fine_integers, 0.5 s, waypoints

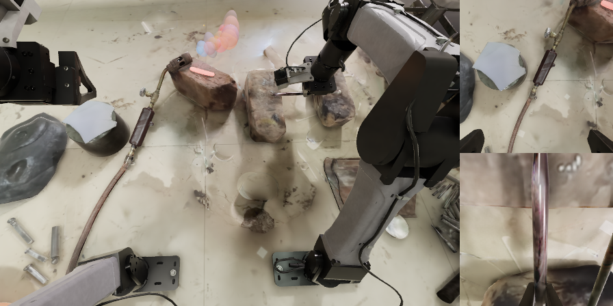R 454 -245 96, 16 1 -99, 99 4 16, 10. L 281 256 304, 47 1 -89, 0 -100 -1, 92. Camera 54 1 555, 41 -3 -91, -3 -100 2
45417,-24483,9601,20957,21782,1824,991,28075,25623,30421,-30430,37,-7509,9200

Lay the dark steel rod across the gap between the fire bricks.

44874,-24472,9094,20922,21754,1933,0,28066,25612,30425,-30434,44,-7512,9200
